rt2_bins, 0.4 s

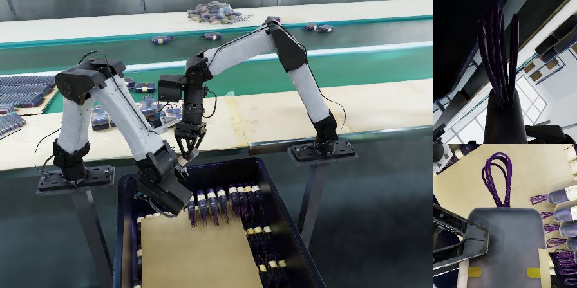R -25 52 82, -43 16 -89, 81 -37 -46, 60. L -46 88 62, 81 -42 -40, 58 52 63, 41. Camera -813 116 697, 79 -14 -60, -18 -98 0

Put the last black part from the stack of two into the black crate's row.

0 128 128 128 128 128 128 125 128 128 128 128 128 128 218
